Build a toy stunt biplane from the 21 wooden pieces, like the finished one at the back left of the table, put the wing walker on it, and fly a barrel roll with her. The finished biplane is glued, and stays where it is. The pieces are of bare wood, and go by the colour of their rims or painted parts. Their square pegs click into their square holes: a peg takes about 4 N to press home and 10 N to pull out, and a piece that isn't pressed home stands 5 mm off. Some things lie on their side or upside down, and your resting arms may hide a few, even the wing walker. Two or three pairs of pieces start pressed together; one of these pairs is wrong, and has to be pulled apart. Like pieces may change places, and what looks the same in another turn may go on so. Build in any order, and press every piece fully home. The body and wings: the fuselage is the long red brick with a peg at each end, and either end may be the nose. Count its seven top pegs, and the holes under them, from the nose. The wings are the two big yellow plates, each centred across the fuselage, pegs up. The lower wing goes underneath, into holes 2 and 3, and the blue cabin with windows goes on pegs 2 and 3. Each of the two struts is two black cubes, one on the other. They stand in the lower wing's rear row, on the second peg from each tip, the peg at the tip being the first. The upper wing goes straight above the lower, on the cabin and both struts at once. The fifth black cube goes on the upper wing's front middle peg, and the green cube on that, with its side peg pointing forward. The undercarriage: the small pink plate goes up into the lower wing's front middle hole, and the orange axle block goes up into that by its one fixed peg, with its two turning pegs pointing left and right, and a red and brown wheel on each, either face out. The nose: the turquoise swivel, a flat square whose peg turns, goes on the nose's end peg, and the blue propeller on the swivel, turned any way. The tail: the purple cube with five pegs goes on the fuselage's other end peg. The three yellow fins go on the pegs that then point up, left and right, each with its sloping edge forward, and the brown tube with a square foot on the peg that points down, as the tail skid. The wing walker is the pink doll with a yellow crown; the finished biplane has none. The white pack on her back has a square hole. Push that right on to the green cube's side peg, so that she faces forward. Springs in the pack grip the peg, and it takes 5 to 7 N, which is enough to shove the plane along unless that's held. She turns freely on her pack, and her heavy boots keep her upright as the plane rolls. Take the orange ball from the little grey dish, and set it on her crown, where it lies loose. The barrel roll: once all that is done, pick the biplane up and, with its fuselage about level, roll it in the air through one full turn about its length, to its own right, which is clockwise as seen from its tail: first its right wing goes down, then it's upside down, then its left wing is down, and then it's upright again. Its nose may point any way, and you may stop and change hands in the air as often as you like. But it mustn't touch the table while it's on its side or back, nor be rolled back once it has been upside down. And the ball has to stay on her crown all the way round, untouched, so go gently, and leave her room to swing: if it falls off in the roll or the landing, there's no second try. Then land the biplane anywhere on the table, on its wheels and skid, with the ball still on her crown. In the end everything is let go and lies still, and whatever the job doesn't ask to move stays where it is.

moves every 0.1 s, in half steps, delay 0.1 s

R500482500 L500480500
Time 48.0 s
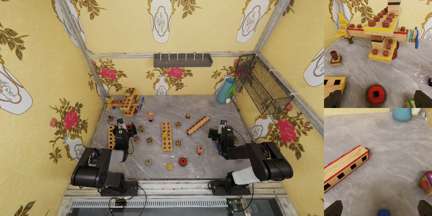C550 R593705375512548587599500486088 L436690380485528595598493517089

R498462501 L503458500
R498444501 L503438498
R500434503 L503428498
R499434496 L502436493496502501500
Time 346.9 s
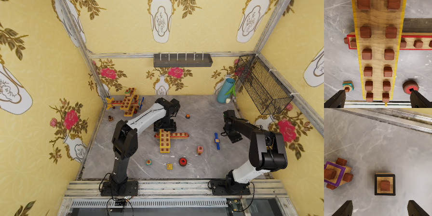C550 R618706361548586515526502404064 L502685360500600499600500499079

R501502492
R499500496
hold
R498496504
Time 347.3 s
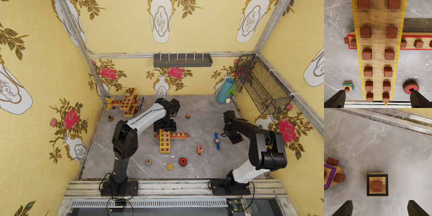C550 R618707359548587512526498403064 L502686360500600499600500499079

R499496506
R499496506
R499496506
R499496506
R499496506
R499496506
R499496506
R499498506
R500498503
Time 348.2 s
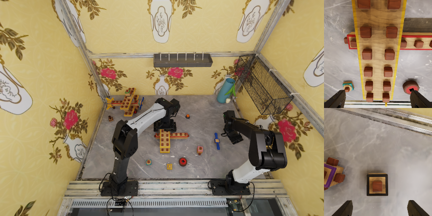C550 R618707360548587512526499403064 L502686360500600499600500499079

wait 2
R505512503
R509524505
R516536508
R518548504
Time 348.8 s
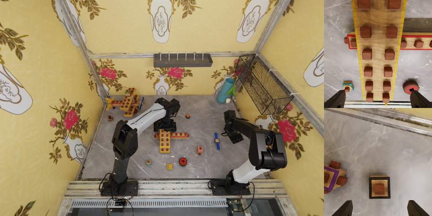C550 R620708361549586513525501403064 L502686360500600499600500499079

R510542497
R509540495
R506536498
R508538497
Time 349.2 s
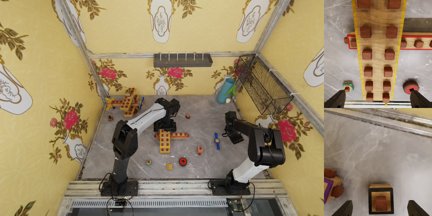C550 R622712362549586513524501403064 L502686360500600499600500499079

R503536495497496502500
R502534496497496502500
R502534496497496502500
R498526497497496502500
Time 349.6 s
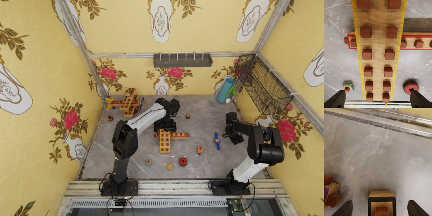C550 R624714363550586514525501403064 L502686360500600499600500499079

R495518497498496504500
R492514496498496504486
R492514493497496505486
R491514492497496505460
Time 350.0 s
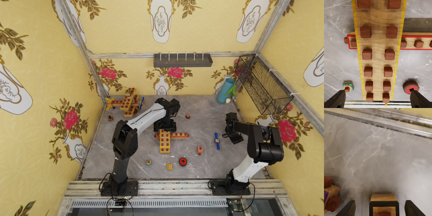C550 R624715363550586514525501403050 L502686360500600499600500499079

R491514492495496504460
R493514491497498502466
R493514491497498502470
R494514492497498502470
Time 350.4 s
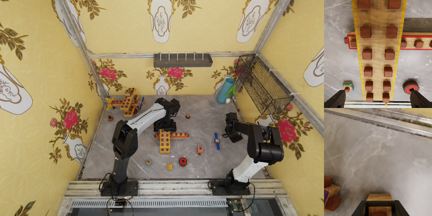C550 R624715363550586514525501403030 L502686360500600499600500499079

R494512492497498502470
R494512492
R494512492
R494512492
R495512491
R495512491
R495512491
R494512492
R494512492
R494512492
R499486498498500501490 L485496517501496502500
R501460504502500499490 L468492533504490502500
R499440493493500501490 L447486552508484504500
